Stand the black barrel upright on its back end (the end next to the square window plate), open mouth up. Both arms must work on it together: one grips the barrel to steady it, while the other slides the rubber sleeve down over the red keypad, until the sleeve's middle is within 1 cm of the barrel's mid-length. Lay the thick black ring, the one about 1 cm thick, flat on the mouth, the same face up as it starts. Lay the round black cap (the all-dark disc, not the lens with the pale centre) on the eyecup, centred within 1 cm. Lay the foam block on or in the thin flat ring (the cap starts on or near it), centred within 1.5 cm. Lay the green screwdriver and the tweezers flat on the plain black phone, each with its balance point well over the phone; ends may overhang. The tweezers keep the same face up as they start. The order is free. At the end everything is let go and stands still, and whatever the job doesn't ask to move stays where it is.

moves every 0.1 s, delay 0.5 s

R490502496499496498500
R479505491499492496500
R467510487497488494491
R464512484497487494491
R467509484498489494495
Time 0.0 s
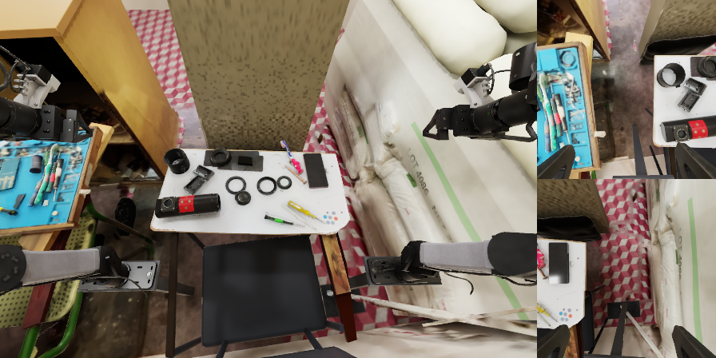C561 R610607345494590544600504505092 L387604339498588547600502500092

R469511485498490494494
R469513486498490494494
R467515487498489495500
R480508492500494496500
R479508492501494497493
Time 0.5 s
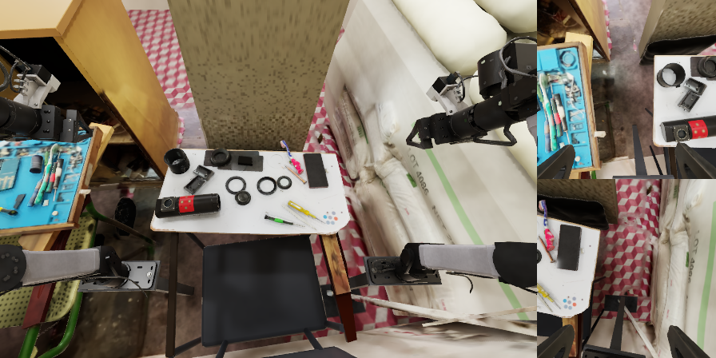C561 R596612342490592537597501523084 L387604339498588547600502500092

R476509492501493497493
R468514489500491497500
R475510491500493498500
R477511493500494497494
R475514493499493497494
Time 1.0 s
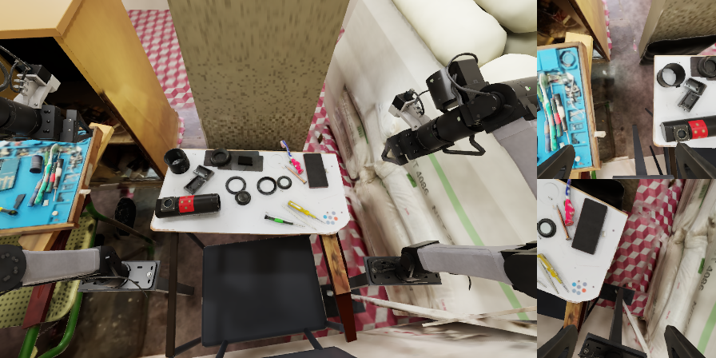C561 R582617337489595531592497540075 L387604339498588547600502500092

R468520491498491496500
R474519493498493496500
R475519494498494496494
R473519494498493496494
R468522491497490496500
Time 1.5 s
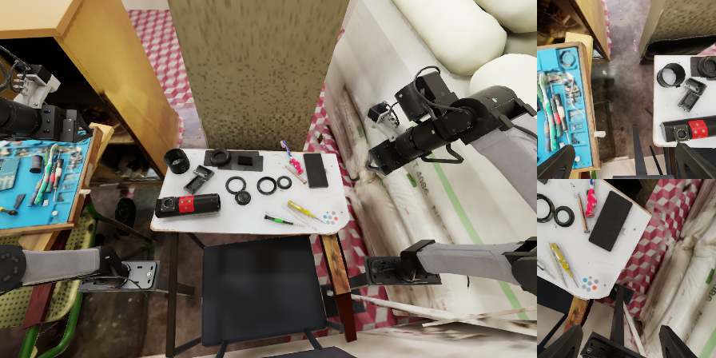C561 R570622332487595527584496554067 L387604339498588547600502500092

R475520493497493496500
R475520493498493496493
R473520492498492497493
R467523489497489496500
R476520492497492496500
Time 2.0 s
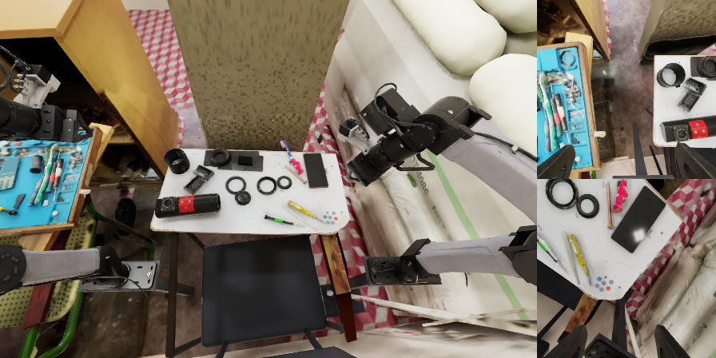C561 R556630328487597520575496567061 L387604339498588547600502500092

R475520492497492496494
R472520491497491497494
R466523488497488497500
R473517492498491498500
R472515492498491499495
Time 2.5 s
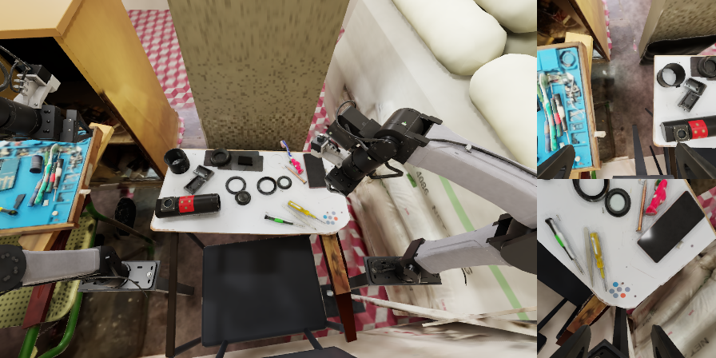C561 R544638323489598514564496577055 L387604339498588547600502500092

R469515492498489499495
R462520489497487498500
R469514492497489499500
R470514491497489499494
R469514490496488499494
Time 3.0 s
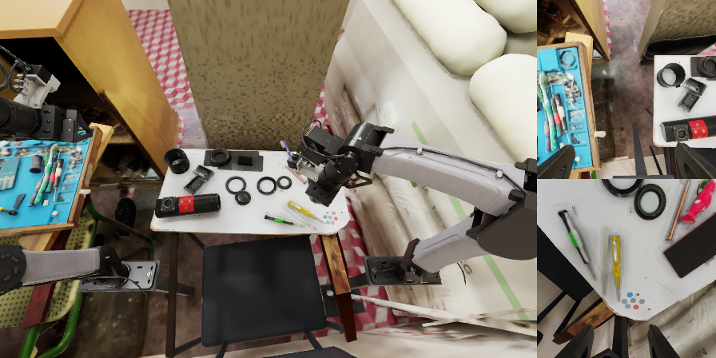C561 R535647319492599509555496583047 L387604339498588547600502500092

R465517488496486499500
R471516488496488499500
R478515490496490498494
R481511493497491498494
R482511494497492498500
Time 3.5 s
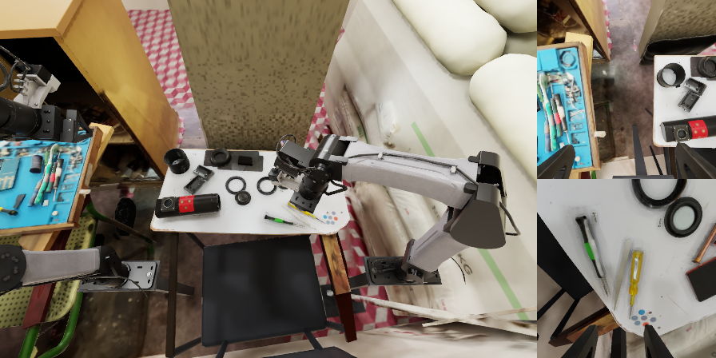C561 R522656316496600505543497590040 L387604339498588547600502500092

R485511492496492498500
R488509493496493498500
R489507494497494499500
R490506494497494499500
R491506493497494498500
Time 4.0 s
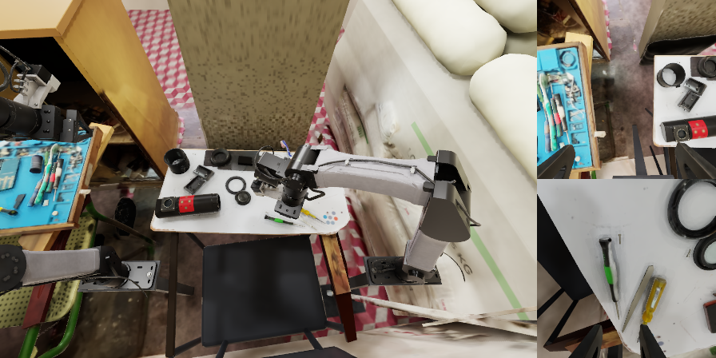C561 R515662313498600503534498594034 L387604339498588547600502500092

R490506493497495498500
R491506493497495498500
R495504494497496498500
R497502494497496499500
R498500495497497499500
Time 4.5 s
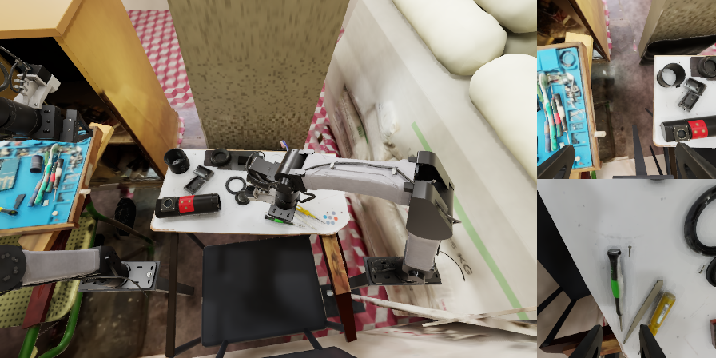C561 R511666312500600501529499596034 L387604339498588547600502500092

R498500495497497499500
R498500495497498499500
R498500495498498499500
R500500495498498498500
R502501495498498498500
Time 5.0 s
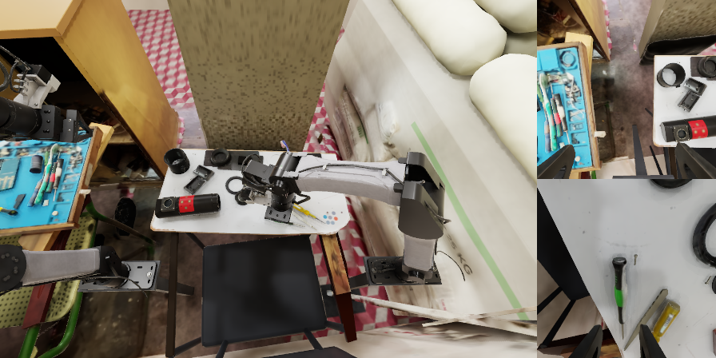C561 R510667312500600500527500596034 L387604339498588547600502500092

R504501496498499498500
R505500497
R505500498
R504500499
R502500500
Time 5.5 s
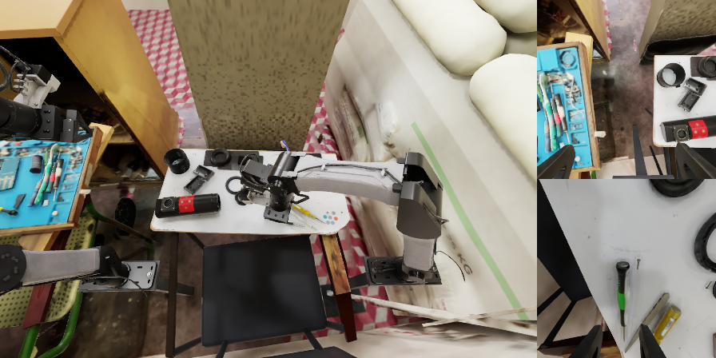C561 R508667311499600499525501597034 L387604339498588547600502500092

hold
hold
hold
hold
R498509505501500501500
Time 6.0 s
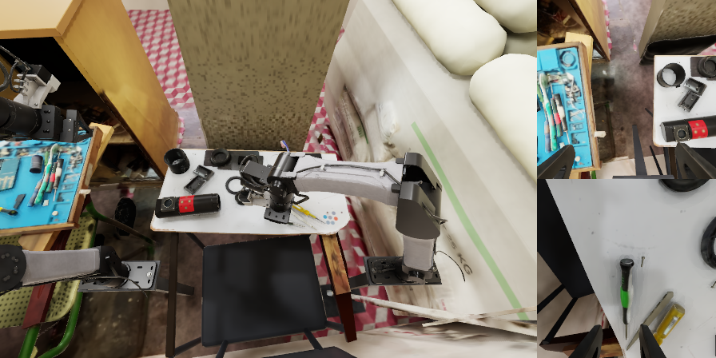C561 R509667311501600498525502597034 L387604339498588547600502500092

R496518509502501503500
R496525509502501503500
R497528507502500503500
R499527507
R499523508
R499519507501501502500
R500517506
R501517504501501501500
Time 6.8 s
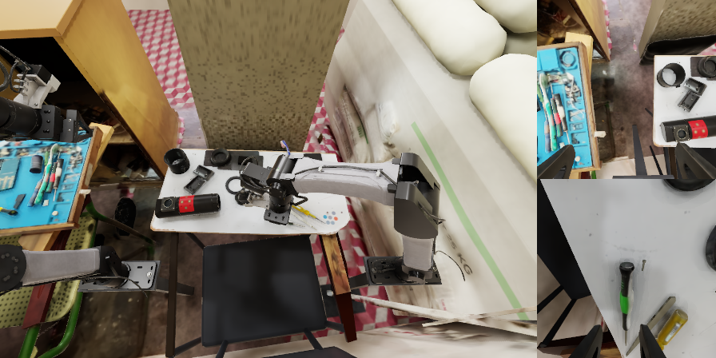C561 R509671311501600498524502597034 L387604339498588547600502500092

R502515503
R501514503
R501514503501501500500
R501513502
R502513502
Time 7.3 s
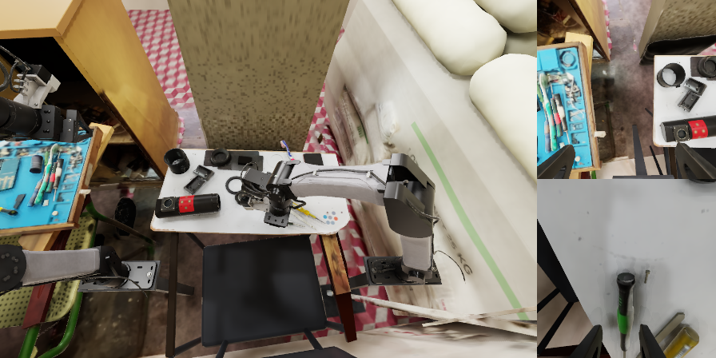C561 R509676311501600498524502597034 L387604339498588547600502500092

R502510502
R501509502
R501508503
R501507503
R501507503
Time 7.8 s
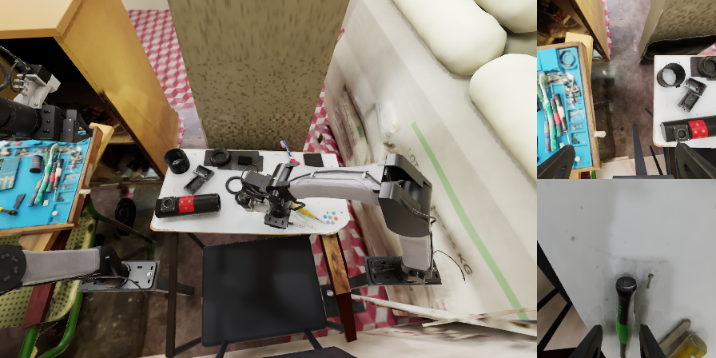C561 R509679311502600498524502597034 L387604339498588547600502500092

R501506503
R500503503
R499501503
R500500503
R501500502
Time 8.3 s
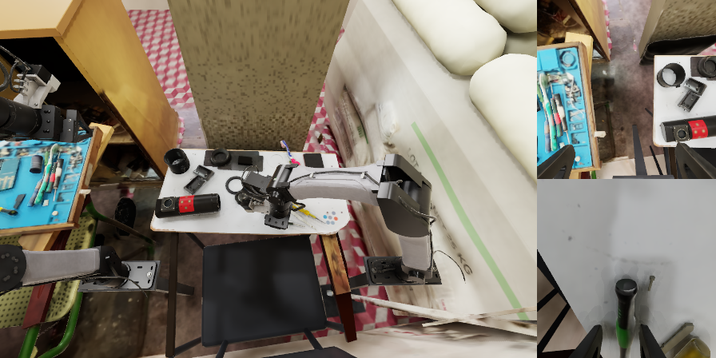C561 R510680310502600498524502597034 L387604339498588547600502500092

hold
hold
hold
hold
hold
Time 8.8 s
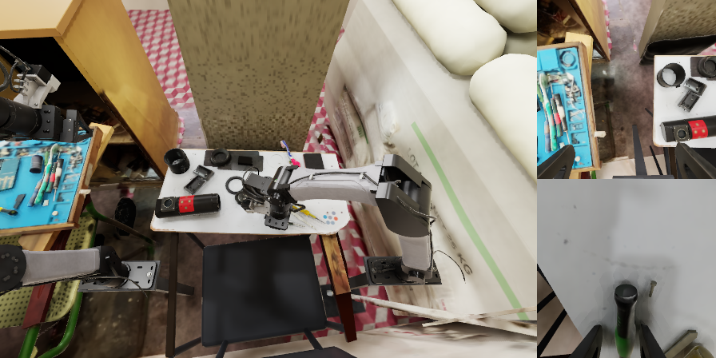C561 R509681311500600498524502597034 L387604339498588547600502500092

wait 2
R501499500500500500495
R500499500500500500495
R500499500500500500494
R500499500500500500494
R500499500500500500494
R500499500500500500494
R500499500500500500494
R500499500500500500494
R500499500500500500494
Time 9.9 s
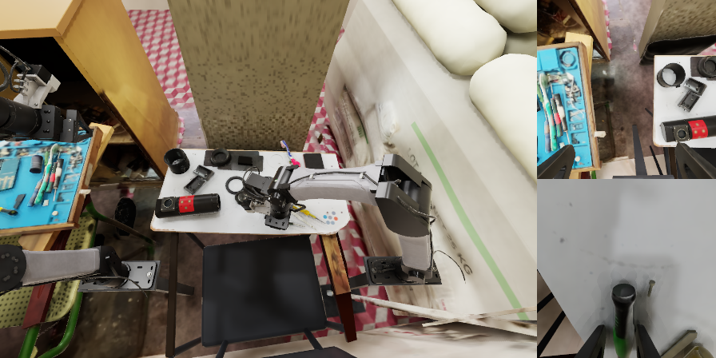C561 R510681311501600498524502597025 L387604339498588547600502500092

R500499500500500500494
R500499500500500500494
R500499500500500500495
R500499500500500500507
R500498500
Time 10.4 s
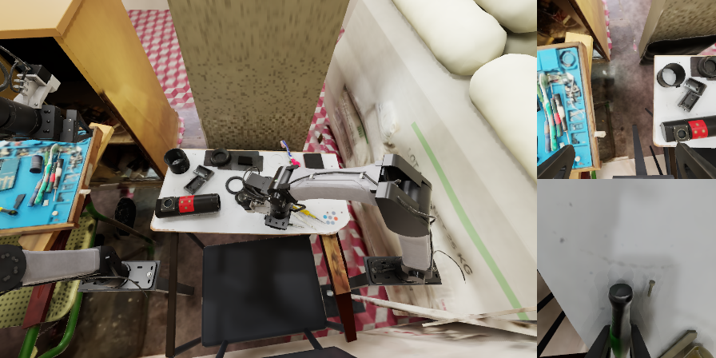C561 R510681311501600498524502597017 L387604339498588547600502500092

R500497500
R503481499499500499500
R505465498
R514454505499505500500
R518447513501511503500
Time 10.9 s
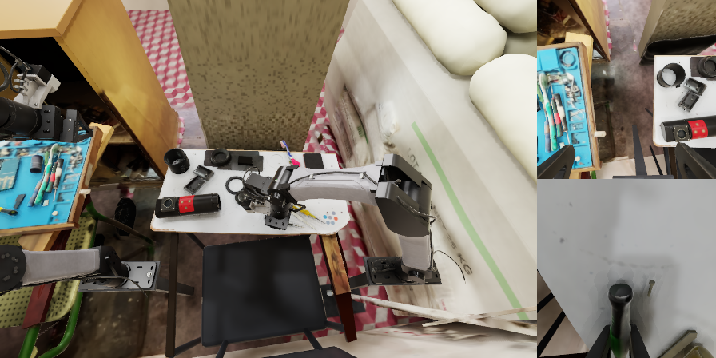C561 R510681311501600498524502597016 L387604339498588547600502500092

R528451520502517504500
R534460522502521504500
R530475513500517501500
R533487512498519499500
R533492515498521498500
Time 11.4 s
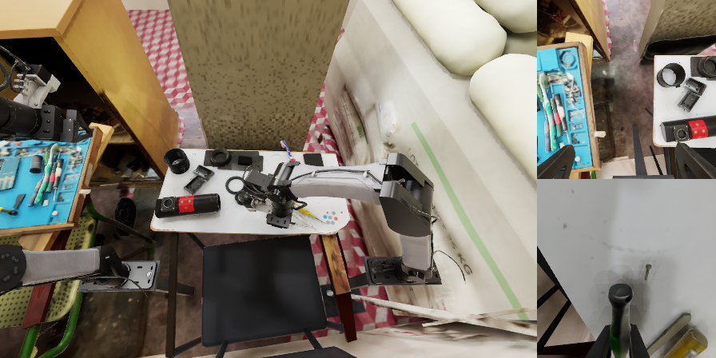C561 R513675312503600497528502596016 L387604339498588547600502500092

R526493511499516499500
R524490517500518500500
R521489520500520501500
R523490526500524501500
R525491533500527501500
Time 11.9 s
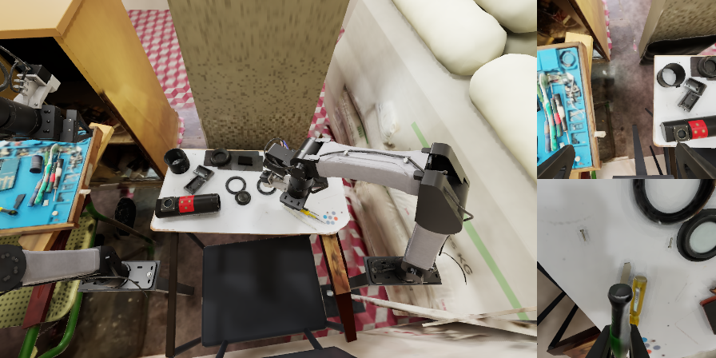C561 R524667322500600498551502586016 L387604339498588547600502500092

R522492534501527501500
R516493535501526502500
R511496538501526502500
R509501541500526501500
R506504527499518500500
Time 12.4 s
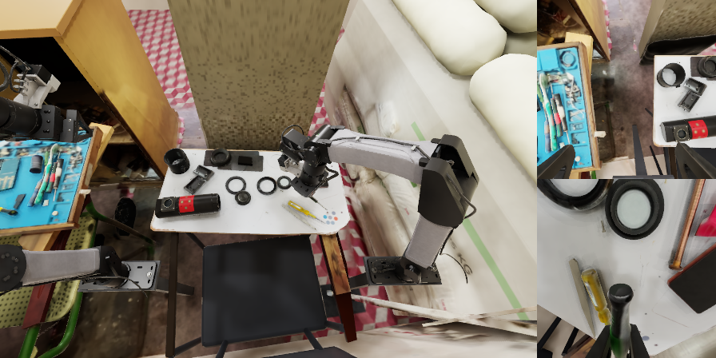C561 R534667334500600498574502568016 L387604339498588547600502500092

R505507526498518499500
R503507529498519499500
R501506528499516500500
R503509530499517500500
R502509526498517500500
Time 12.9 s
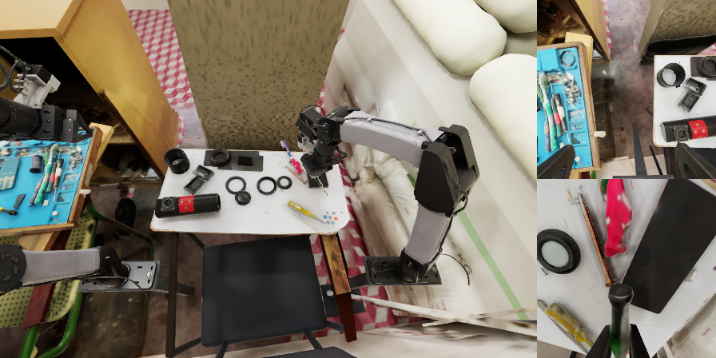C561 R541666350498600500592502540016 L387604339498588547600502500092

R498509528499516500500
R499508520499513500500
R499511508498508500500
R497512501499504500500
R495511499
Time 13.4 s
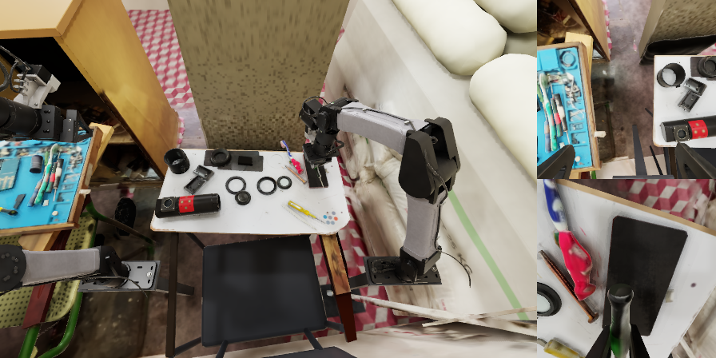C561 R543669361498600500598502520016 L387604339498588547600502500092

R495514498
R495517498499499500500
R495518498
R494518499
R495519498
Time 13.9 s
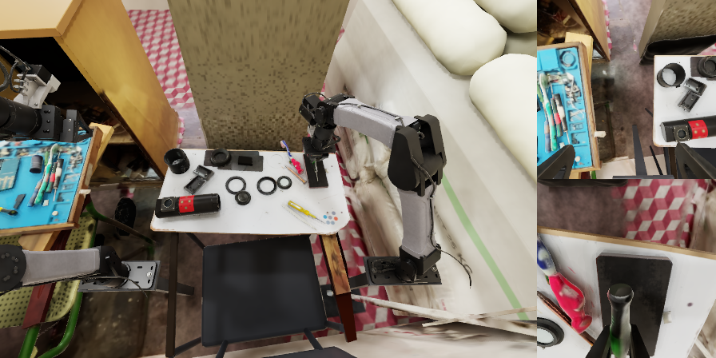C561 R543672366498600501600502509016 L387604339498588547600502500092

R495518498499499500500
R495516498
R494513499
R495511499
R495510498
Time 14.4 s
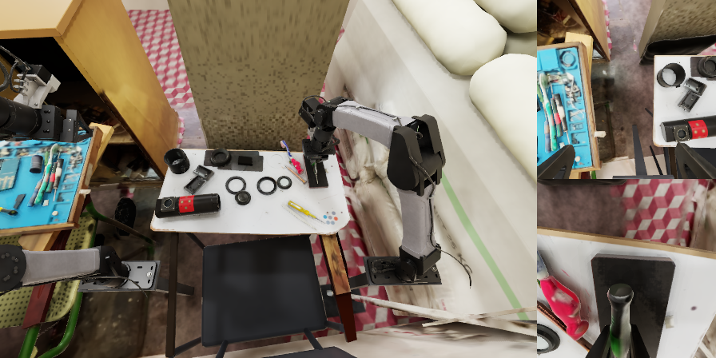C561 R543675366498600500600502509016 L387604339498588547600502500092

R495510498
R495509498
R495509499
R496508499
R497506498
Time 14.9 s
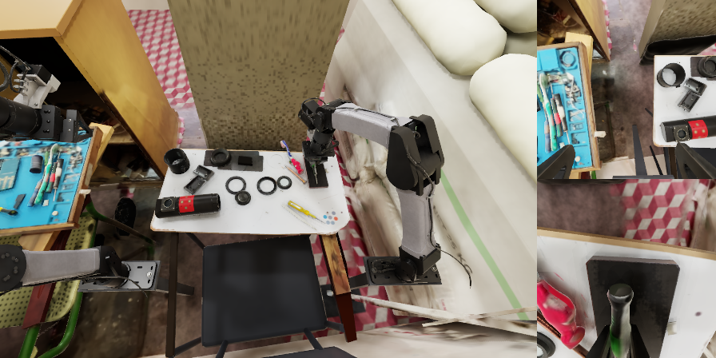C561 R544677366498600500600502509016 L387604339498588547600502500092

R497503498
R497500499
R497500499
R497500499
R498500499
